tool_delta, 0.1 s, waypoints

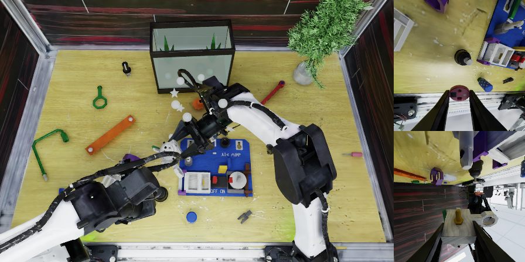R -48 711 270, -80 37 -47, 50 0 -86, 48. L -125 755 127, 23 96 16, 94 -27 23, 33. Camera 857, 1 91 42, 100 -1 0

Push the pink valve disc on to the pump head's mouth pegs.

R500500499500501499489 L524533436481511545494
